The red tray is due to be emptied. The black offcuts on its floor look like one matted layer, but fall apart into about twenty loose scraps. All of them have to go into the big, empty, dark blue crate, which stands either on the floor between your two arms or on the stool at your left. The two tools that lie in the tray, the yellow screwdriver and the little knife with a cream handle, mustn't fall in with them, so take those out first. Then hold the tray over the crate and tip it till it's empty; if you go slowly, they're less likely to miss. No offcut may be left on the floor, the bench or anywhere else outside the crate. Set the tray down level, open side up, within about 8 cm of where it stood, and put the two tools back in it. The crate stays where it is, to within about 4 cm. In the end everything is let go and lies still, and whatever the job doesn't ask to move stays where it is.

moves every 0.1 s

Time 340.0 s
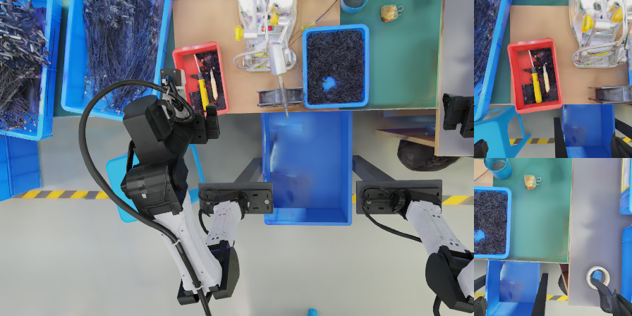C602 R581679259498588547600499506092 L447678255500588547600500500092

L497511503499499500492
L494522506498498500492
L491531508497497500485
L489534508497496500489
L487535507497495500484
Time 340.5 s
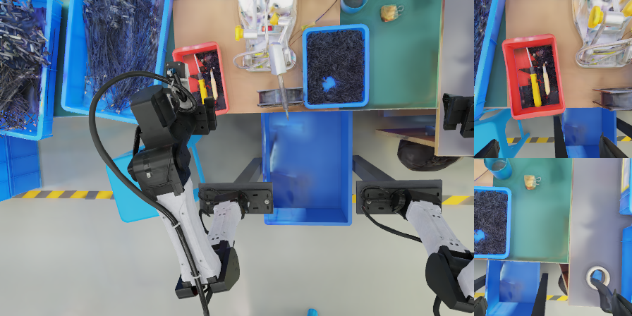C602 R581679259498588547600499506092 L446689259501590544600499501071

L486536507497494500489
L486537507497493500484
L485538508496493500489
L485539508495493499484
L484540508495493499489
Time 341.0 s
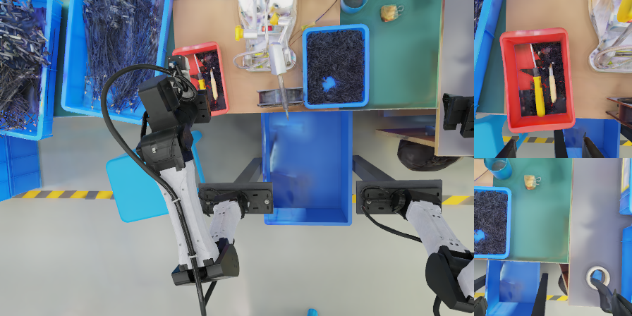C602 R581679259498588547600499506092 L442704263499591541600499506045

L485541508495493499484
L485540508495494500489
L488528504496495500495
L489525503496495500500
L488522504498495500500
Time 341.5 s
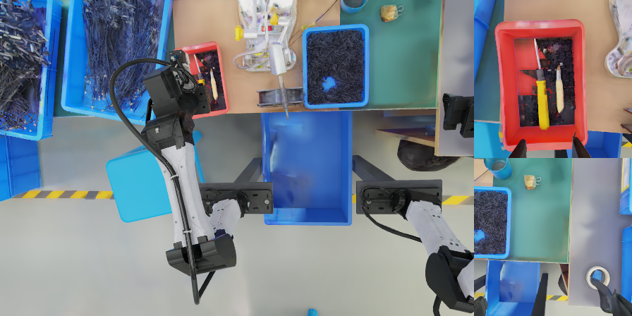C602 R581679259498588547600499506092 L439717266497593537599499510032

L488525505497495500500
L490521501497495500500
L492517502497496500500
L492514502498496500500
L491514502498496500500
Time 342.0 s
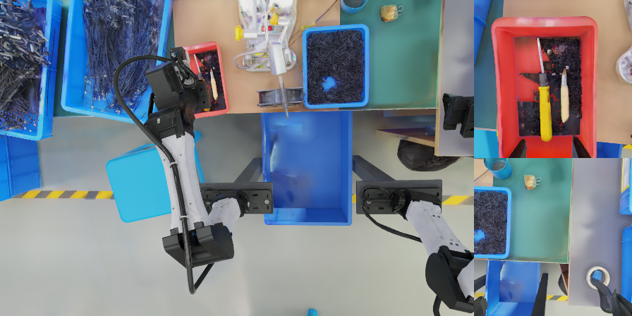C602 R581679259498588547600499506092 L437724268497594535599499513032

L492513501498496500500
L492512501498496500500
L492512501499496500500
L492513501498496500500
L493511500498497500500
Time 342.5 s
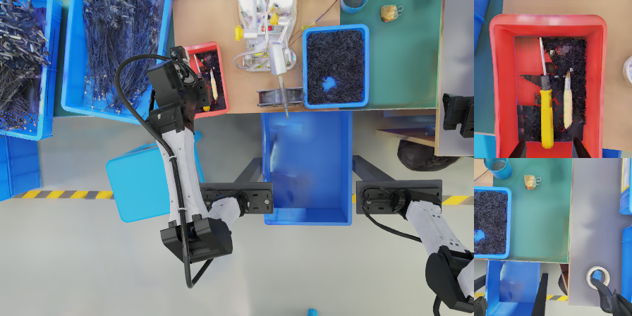C602 R581679259498588547600499506092 L436727269497594533599498514032

L493508500499497501500
L494505499
L494504499
L494503499
L495502500
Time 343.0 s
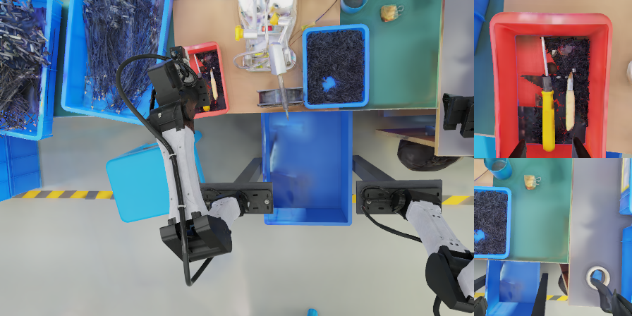C602 R581679259498588547600499506092 L436728269496594533599499515032

L496502499
L497502499
L498502499
hold
hold
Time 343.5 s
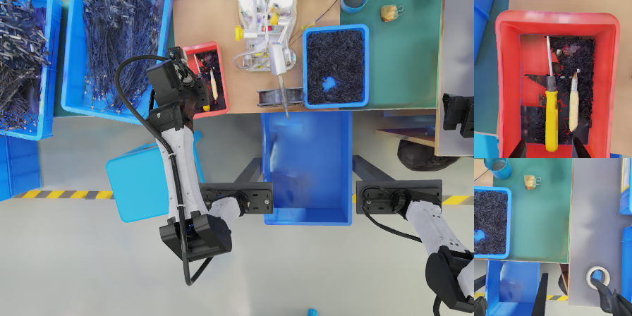C602 R581679259498588547600499506092 L435729269495594533599500517032

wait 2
L500511499
L501523498
L502535495
L502539493
L502536494
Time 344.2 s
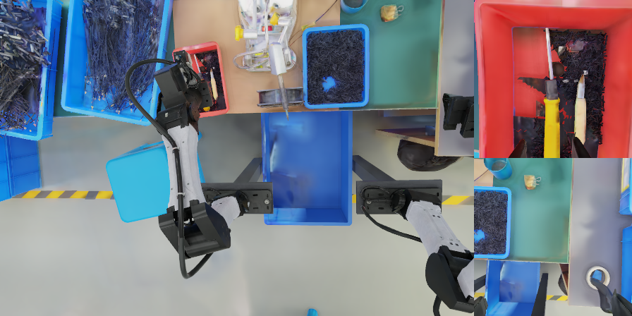C602 R581679259498588547600499506092 L435740268494594534599500517032

L501531495
L501526498
L501522499
L501515500
L500509500
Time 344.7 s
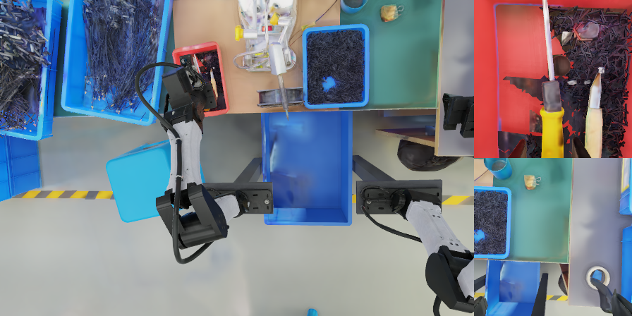C602 R581679259498588547600499506092 L435750268495594533599500517032

L500504501
hold
hold
hold
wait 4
L500500500500500499468
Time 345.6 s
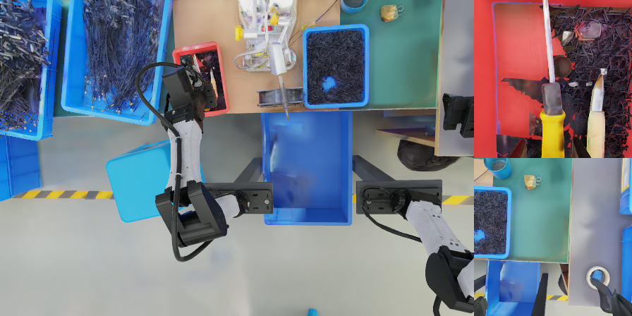C602 R581679259498588547600499506092 L435751268495594533598500517024

L500500500500500499468
L500500500500500499485
L501499501500500500484
L501499501500501500484
L500494504
L499488506
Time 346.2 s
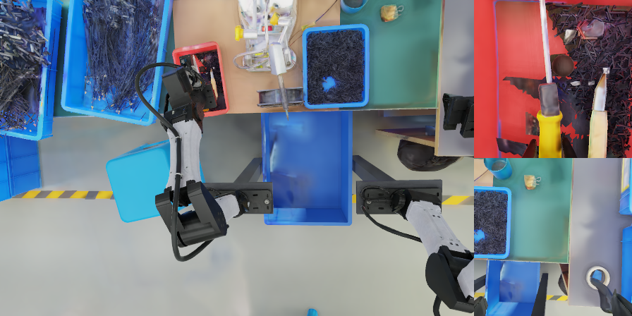C602 R581679259498588547600499506092 L434751267495595531598499518017

L498481509
L496474513
L496466513503501501490
L497462511504500501490
L497453511505501502490
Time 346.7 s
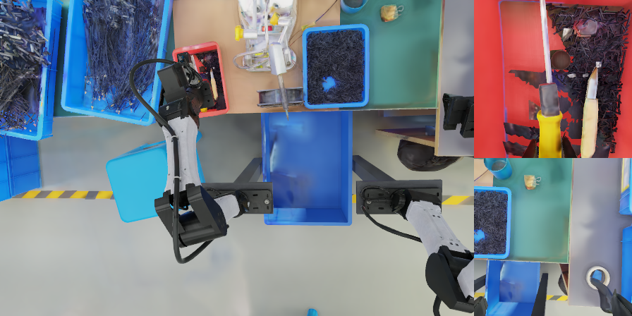C602 R581679259498588547600499506092 L435747267497596526598499518017

L497445512507501502490
L496454513508501503490
L497467513508501503490
L498480508505501502490
L499484506504501502490
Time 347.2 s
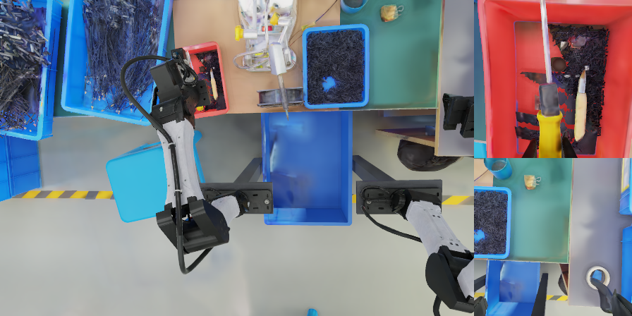C602 R581679259498588547600499506092 L434737268496596528598499518017

L499483507505501502490
L498483508505501502490
L499485507504501502490
L500489505503501501490
L501495501
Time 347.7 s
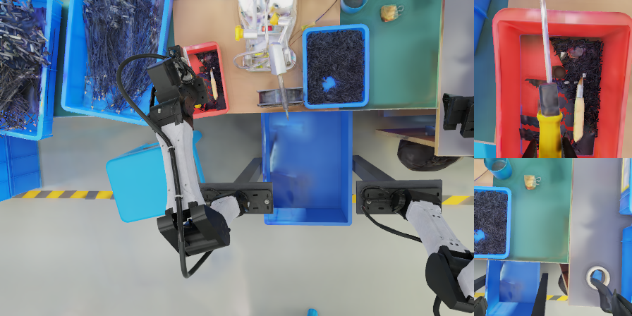C602 R581679259498588547600499506092 L433733270495595532598500518017

hold
hold
hold
L503500515
L504501530
L504503534
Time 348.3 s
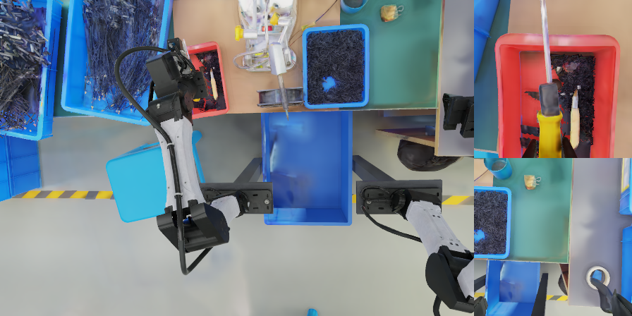C602 R581679259498588547600499506092 L434730276495593535599500515017

L506511534497498499490
L505512535496497499490
L505511538497497499490
L504512538497497499490
L504512537497497500490
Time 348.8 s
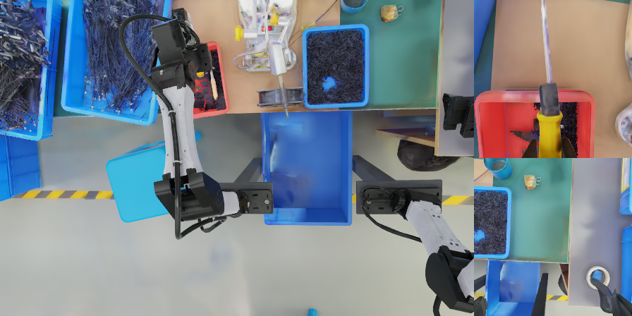C602 R581679259498588547600499506092 L437730292496594535599499514017

L504513539497497500490
L505513539497497500490
L504514539497497500490
L504515539497497500490
L504515539497497500490
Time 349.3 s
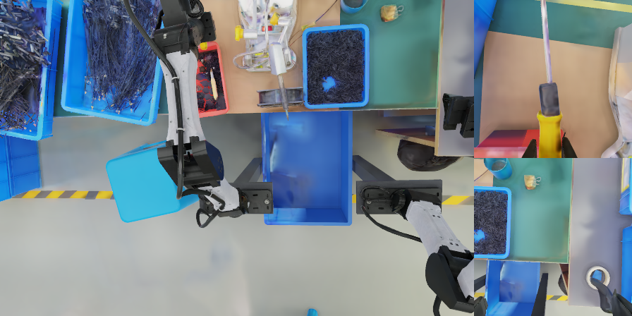C602 R581679259498588547600499506092 L440730309497594535599499513017

L505516540497497500490
L504524536497497500490
L504533532497497501490
L502546516496497500490
L501554504496497500490
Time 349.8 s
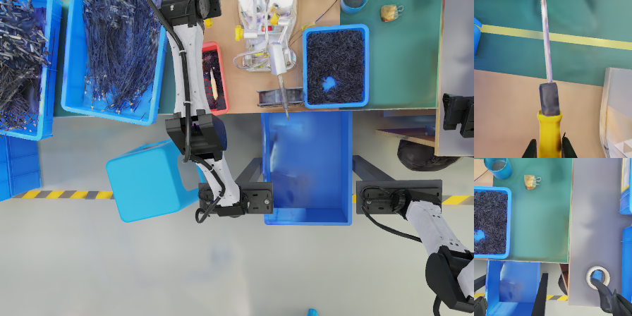C602 R581679259498588547600499506092 L442735323497593537599498513017

L500555497496497500490
L501557491493497500490
L501552492493497500490
L501550493494498500490
L501545493493498500490
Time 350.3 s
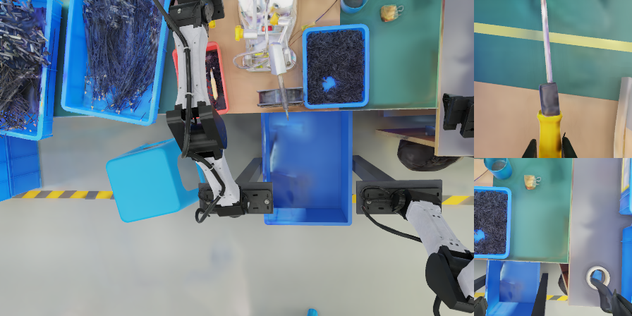C602 R581679259498588547600499506092 L442745325496593538599498514017

L501540492493498500490
L501534492494498500490
L501529493494498500490
L501528491494498500490
L501528492494498500490
L501527491494498500514
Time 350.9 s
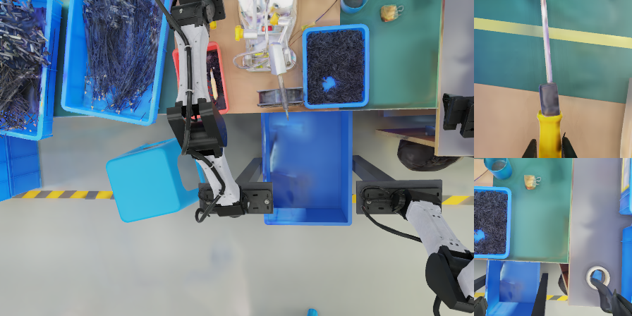C602 R581679259498588547600499506092 L442748325496593537599498514017

L501527492494498500512
L502524492495498500510
L501517494496498500500
L501508497
hold
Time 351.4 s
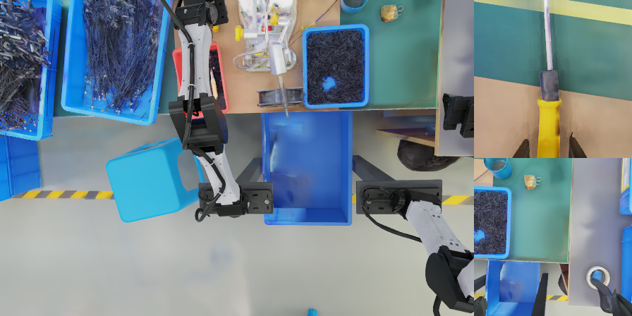C602 R581679259498588547600499506092 L442755322496595532599499516028

L500487501
L500474501
L500454503
L499437508505501501500
L499438500506501501500
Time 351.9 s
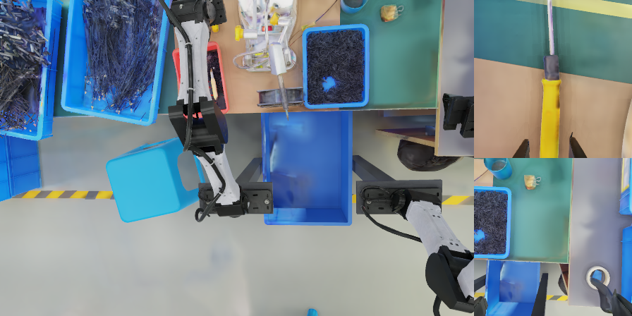C602 R581679259498588547600499506092 L443747320496596526599500516028

L499443490507501501500
L499454477507501501500
L499463467506501501500
L499473463505501501500
L499480462504501500500
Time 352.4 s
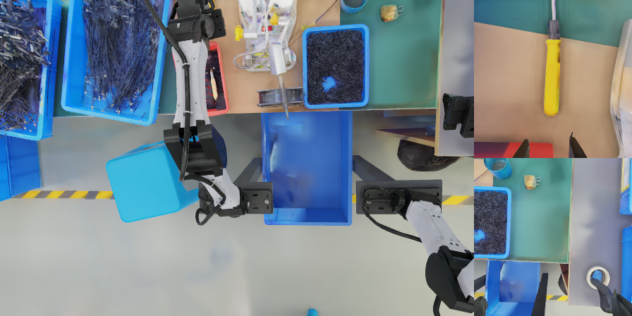C602 R581679259498588547600499506092 L444739308496596529599500516028

L498482462504501500500
L496482462504501500500
L495481462505501501496
L495482462505502501500
L496483462504502500500
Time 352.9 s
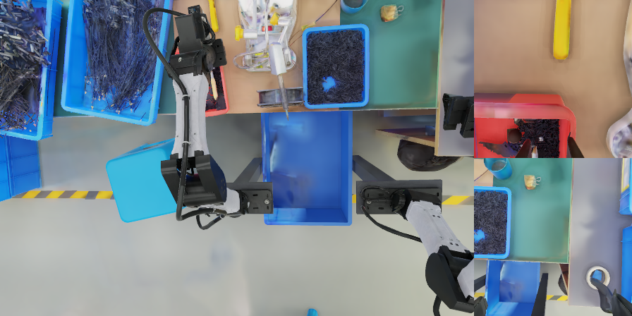C602 R581679259498588547600499506092 L444739293495596529599500516025

L496485463504502500500
L495485477505502500500
L496486480505502500500
L497487481505502500500
L498488478504502500500
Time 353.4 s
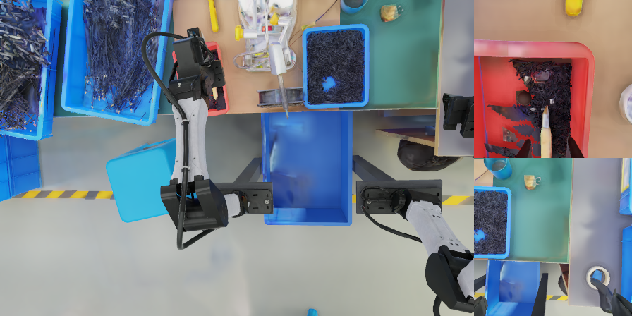C602 R581679259498588547600499506092 L443739279494596528599501516025

L498486486504502500500
L498487490505502499500
L498488490504501499500
L498489489504501499500
L498488491504501499500
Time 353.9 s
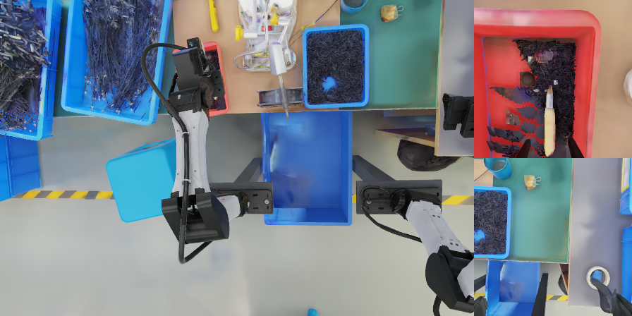C602 R581679259498588547600499506092 L443738274494596528599501516025

L498488492504502499500
L498488493505502499500
L498489492504502499500
L498489495504502499500
L498489498504502499500
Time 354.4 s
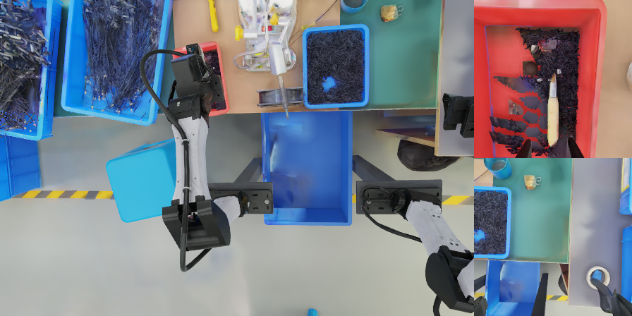C602 R581679259498588547600499506092 L442738271494596529599501516025

L499490499504502499500
L499489500504501499500
L499489500504501499500
L499490501504501500500
L500495500
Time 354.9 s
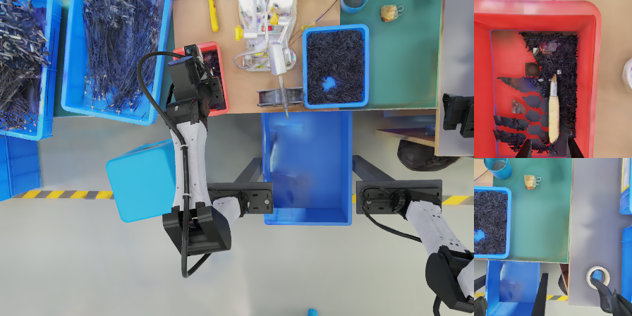C602 R581679259498588547600499506092 L442735271495595532599500516025

hold
hold
hold
hold
L500510500
L500520500
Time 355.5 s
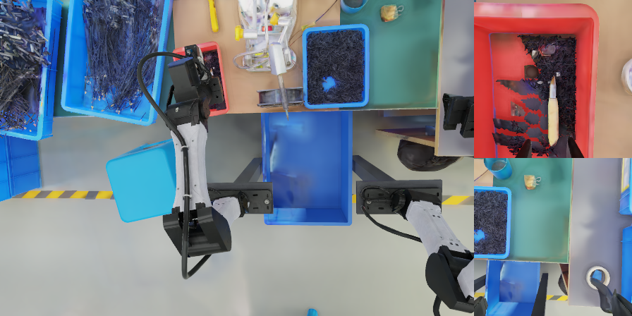C602 R581679259498588547600499506092 L442736271495594534599500515025

L501527498
L501529497497500499500
L501529497496500499500
L502524497496500499500
L501520497496500499500
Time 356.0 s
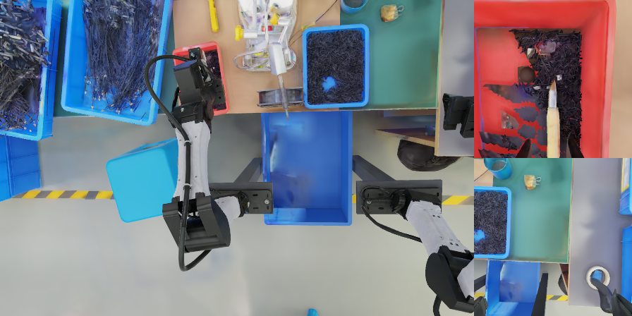C602 R581679259498588547600499506092 L442744271495594535599500515025

L501518498497500499500
L502519497497500499500
L502519496496500499500
L502518497496500499500
L501517498497500499500
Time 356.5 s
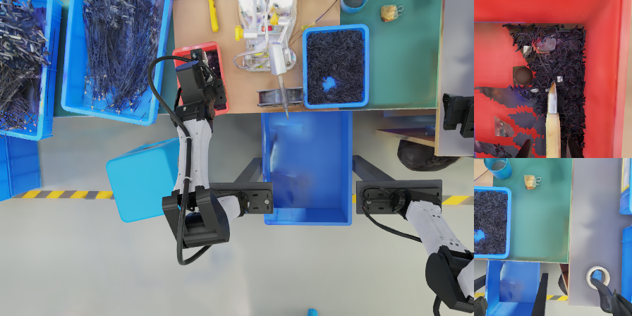C602 R581679259498588547600499506092 L442747271495594535599500515025

L501516497
L502514497497500499500
L502511497497500499500
L501509497497500499500
L501509497497500499500
L501509498497500500500
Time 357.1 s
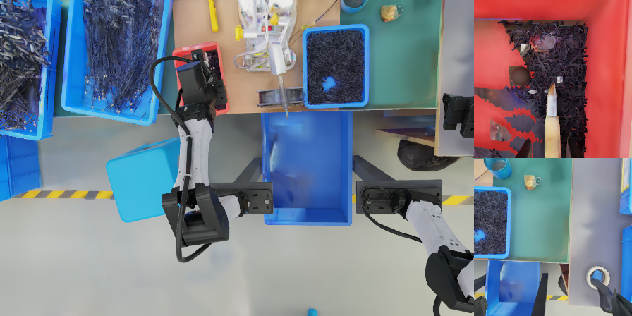C602 R581679259498588547600499506092 L442749271495594535599499515025

L501509498497500500500
L501507498
L501504499
hold
hold
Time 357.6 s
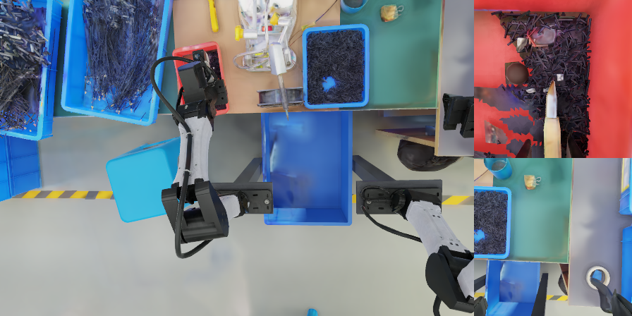C602 R581679259498588547600499506092 L442751271496594533599499515025

L500500500500500500476
L500500500500500500476
L501500500500500500490
L501500500500500500490
L500500500500500500490
L499490500
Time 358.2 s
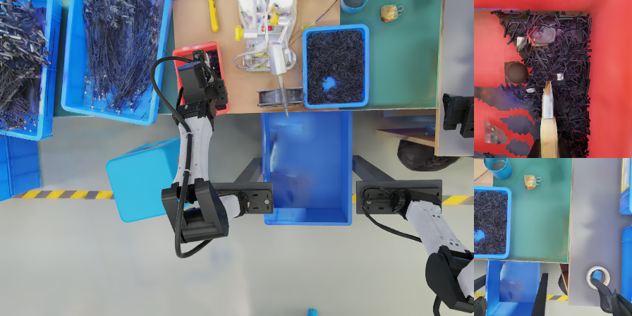C602 R581679259498588547600499506092 L443752270496594533599499515011

L499480501
L499464503
L498448510503500501490
L496439518507500502490
L496441518509500502490
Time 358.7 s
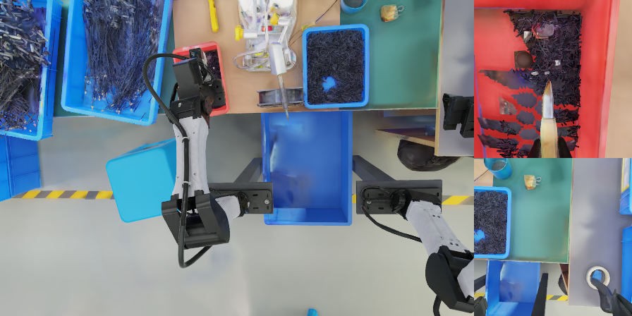C602 R581679259498588547600499506092 L443741269497596527599499515011

L497459513507500502490
L498473509506500502490
L498481507505500501490
L498483506504500501490
L498483506504500501490
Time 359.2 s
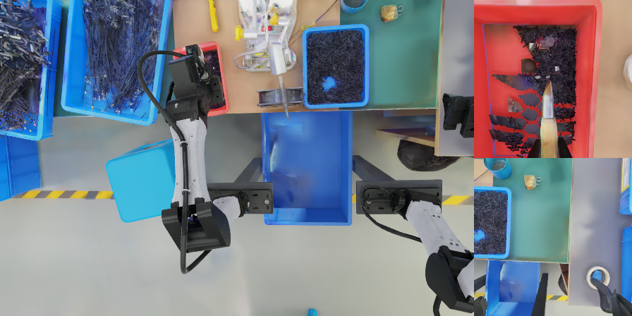C602 R581679259498588547600499506092 L443737270497596529599499515011

L498483507504500501490
L498485506504500501490
L499490504503500501490
L500496501
hold
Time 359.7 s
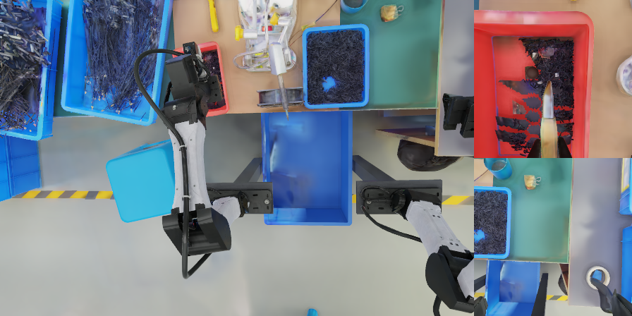C602 R581679259498588547600499506092 L442733272496595532599499515011

hold
L497500512
L494500523
L491503535
L490511536497499499490
L490513537496499499490
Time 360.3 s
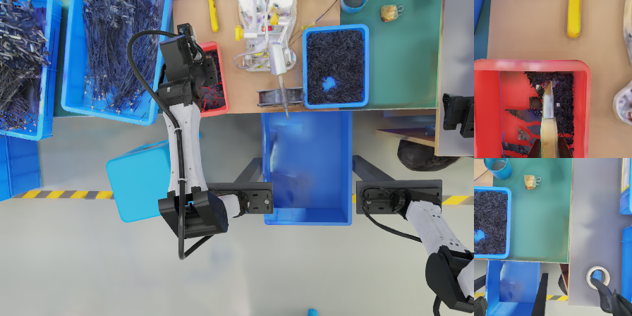C602 R581679259498588547600499506092 L440730284495594535599499515011

L490511538497499499490
L490511539
L490511539
L490513538
L490514539
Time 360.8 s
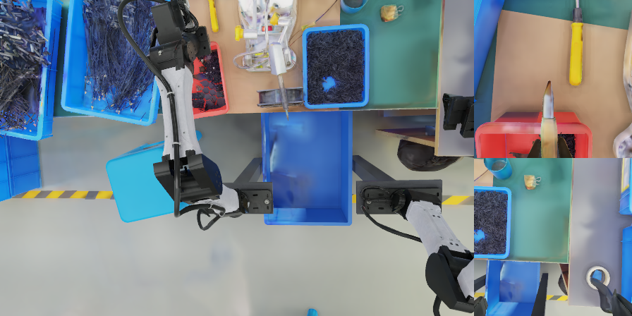C602 R581679259498588547600499506092 L436730301495594535599500515011

L490514539497499499490
L490515539
L491523536
L492531532
L495545517497499499490
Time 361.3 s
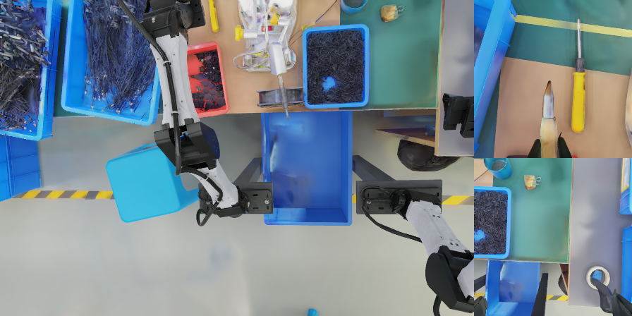C602 R581679259498588547600499506092 L432732318495593535599500515011

L498554505496499499490
L501555498496499499490
L502559491493499498490
L502558490493499498490
L502555491493499498490
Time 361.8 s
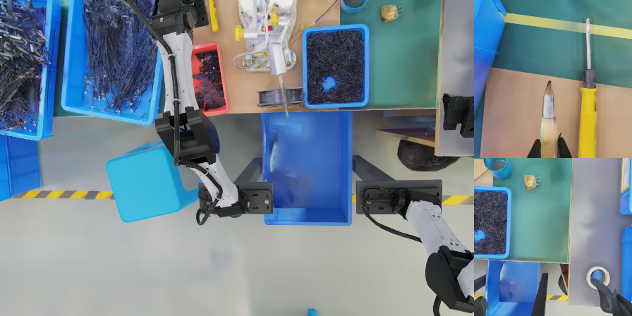C602 R581679259498588547600499506092 L432744320495593538599500514011

L502545492493499498490
L501538493493499498490
L501531493494499498490
L501527494495499498490
L502524494496499499490
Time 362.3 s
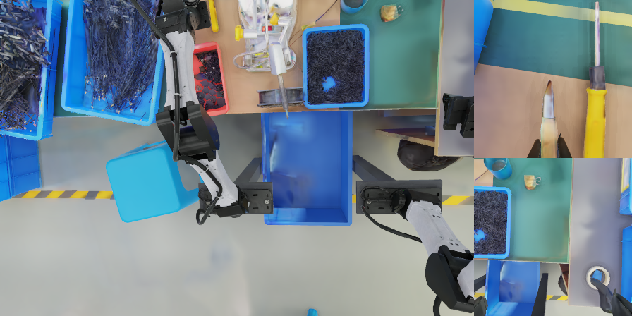C602 R581679259498588547600499506092 L432749320495593535599500514011

L502523495496499499490
L502523494496499499514
L501523493496499499511
L501524493496499499508
L501522492495499498500
